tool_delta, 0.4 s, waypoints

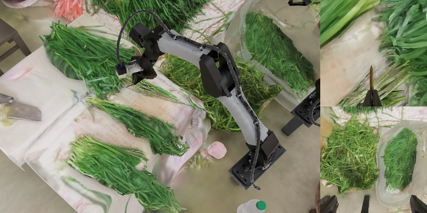R 464 633 736, -28 89 36, 76 -2 65, 93. L -97 893 566, -46 86 -24, -47 0 88, 4. Camera 941, 0 89 46, 100 0 0

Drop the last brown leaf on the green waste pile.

R500500500 L508511476493501497496
